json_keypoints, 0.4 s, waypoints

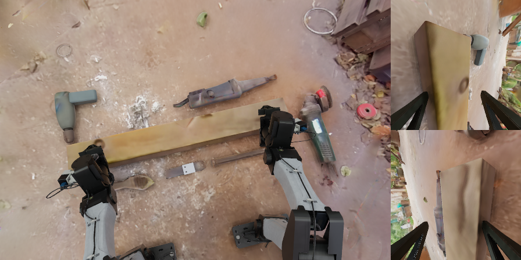R 357 -309 104, 70 -24 -67, -69 1 -72, 92. L 354 295 99, 70 23 -67, 69 0 72, 92. Camera 99 10 949, 31 -7 -95, -23 -97 0
{"right": {"points": [273.1, -280.0, 184.8, 396.0, -309.0, 144.7, 318.5, -308.2, 63.6]}, "left": {"points": [269.8, 268.0, 179.9, 393.1, 295.4, 139.7, 315.6, 295.0, 58.5]}}

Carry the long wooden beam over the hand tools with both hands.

{"right": {"points": [297.8, -279.4, 213.8, 421.2, -305.6, 173.6, 343.8, -305.8, 92.4]}, "left": {"points": [292.8, 268.9, 207.4, 415.9, 295.5, 166.1, 337.7, 295.4, 85.6]}}
